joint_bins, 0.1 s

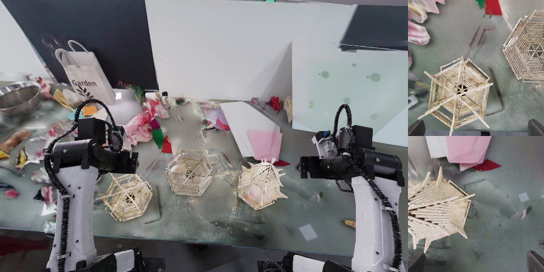R joints -14 78 98 -83 -6 -12, 278 -330 301, 47 -1 -88, 0 -100 1, 94. L joints 13 78 97 -84 7 12, 277 322 295, 45 -2 -89, -2 -100 1, 94. Camera -51 44 849, 64 0 -77, 3 -100 2

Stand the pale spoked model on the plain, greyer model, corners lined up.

128 128 128 128 128 128 255 126 126 125 129 125 122 147
